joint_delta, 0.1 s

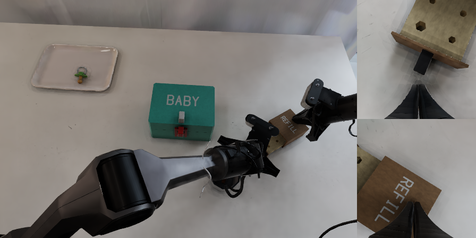R joints -27 114 -68 41 51 -109, 389 -314 57, 25 44 -86, 88 -48 1, 0. L joints -68 134 -101 23 38 -49, 287 -172 21, 37 -24 -90, -54 -84 0, 0. Camera 6 10 693, 50 2 -87, 5 -100 1

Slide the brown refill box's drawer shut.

R501504510501488499500 L504501500501501494500
